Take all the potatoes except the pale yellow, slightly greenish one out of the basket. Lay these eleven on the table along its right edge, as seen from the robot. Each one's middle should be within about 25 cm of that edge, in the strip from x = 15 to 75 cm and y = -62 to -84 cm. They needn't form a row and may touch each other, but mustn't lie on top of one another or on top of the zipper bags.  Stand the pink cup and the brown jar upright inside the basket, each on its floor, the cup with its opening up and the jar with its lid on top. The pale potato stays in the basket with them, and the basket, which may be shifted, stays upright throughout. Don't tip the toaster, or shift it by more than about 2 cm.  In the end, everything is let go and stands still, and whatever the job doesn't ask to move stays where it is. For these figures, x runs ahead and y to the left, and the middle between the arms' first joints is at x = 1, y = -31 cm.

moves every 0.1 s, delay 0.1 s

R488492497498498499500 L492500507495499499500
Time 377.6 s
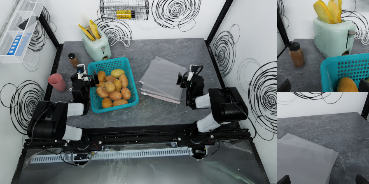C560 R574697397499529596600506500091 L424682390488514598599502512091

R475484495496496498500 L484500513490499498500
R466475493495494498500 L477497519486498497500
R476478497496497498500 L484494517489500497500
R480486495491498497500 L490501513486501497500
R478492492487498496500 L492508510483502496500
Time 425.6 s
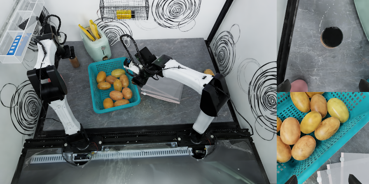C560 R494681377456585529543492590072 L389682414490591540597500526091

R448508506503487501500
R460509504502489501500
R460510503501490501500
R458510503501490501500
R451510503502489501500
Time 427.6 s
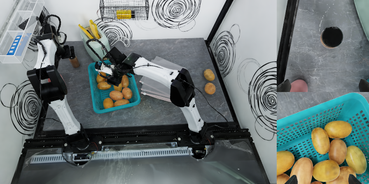C560 R460684379449583522520486597072 L389682414490591540597500526091

R492514497498497499500
R492514497498497499500
R493512497499497499500
R496507498
R497501499
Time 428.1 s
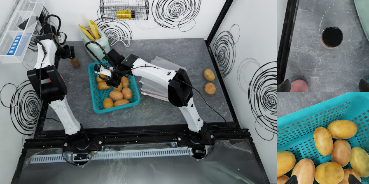C560 R458688378450584520517488598072 L389682414490591540597500526091

R498498501
R499498501
R499498502
R499498502
R499498502
R500498501
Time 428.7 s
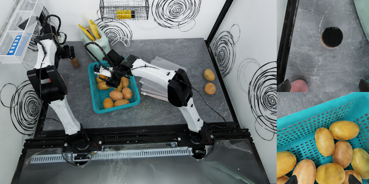C560 R458687378449584519517488598072 L389682414490591540597500526091

hold
hold
R493511505498494499495
R486524509496488499495
R485530509495486498500
R489542506493486495500
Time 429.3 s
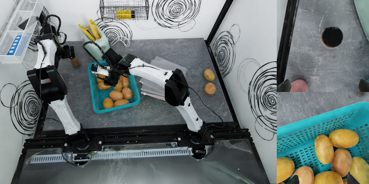C560 R451690381445582515509488599067 L389682414490591540597500526091

R491544503493486494500
R488541502494486496500
R494532498494489496500
R498530496495493496500
R499525496495496496500
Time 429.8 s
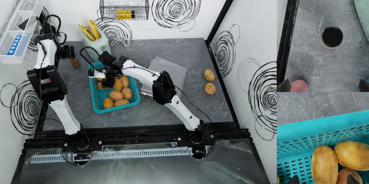C560 R445704383447585504494492599067 L389682414490591540597500526091

R498523497496498497500
R497523497497498498500
R500523495496499497500
R500520497497499497500
R499519497497500498500
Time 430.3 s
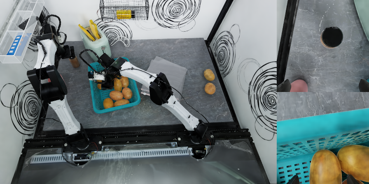C560 R443709384447585502493493599067 L389682414490591540597500526091

R499518497497500498500
R499516496497500498500
R498517496498499498500
R498515495
R499512495
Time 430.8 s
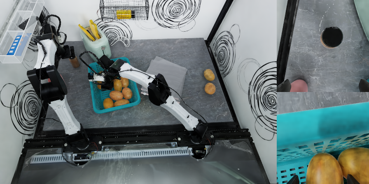C560 R442713384448585502492493599067 L389682414490591540597500526091

R500509496
R501508497
R501509497
R501509497
R502508496
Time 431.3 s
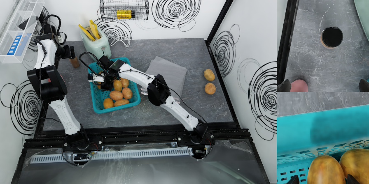C560 R442713384448585502492493599067 L389682414490591540597500526091

R503508496
R503507497
R503506497
R503506497
R503506498
R503504499
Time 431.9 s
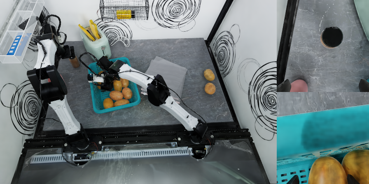C560 R442714383448586501492494599067 L389682414490591540597500526091

R502503499
hold
hold
R500497501
R500497501
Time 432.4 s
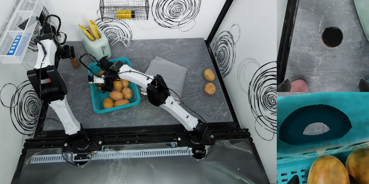C560 R442716382450586500491495600067 L389682414490591540597500526091

R500497501
R500497501
R499497501
R499496501
R499496501
R499496501500501501460
R499496501500501501460
R499496501500501501469
R499496501500500501471
R499496501500500501471
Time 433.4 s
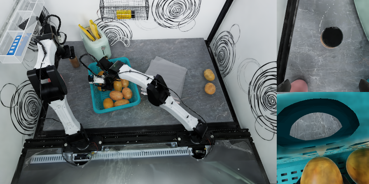C560 R442716382450586500491495600047 L389682414490591540597500526091

R499496501500500501471
R499496501
R499496501
R499496501
R498496500
R498497500
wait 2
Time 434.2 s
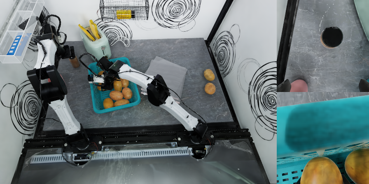C560 R442715383449586500491495600047 L389682414490591540597500526091

R506479500502500503490
R512457499505500506490
R513432498506502508490
R508406504508504511490
R499420509508504511490
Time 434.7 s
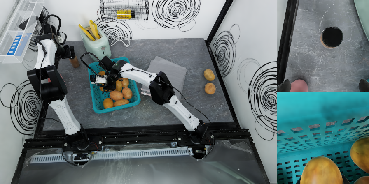C560 R446705380447585501492494600047 L389682414490591540597500526091

R503432507505506506490
R509445504502507502490
R522452506500509499490
R533461510499510497490
R546477514498512494490
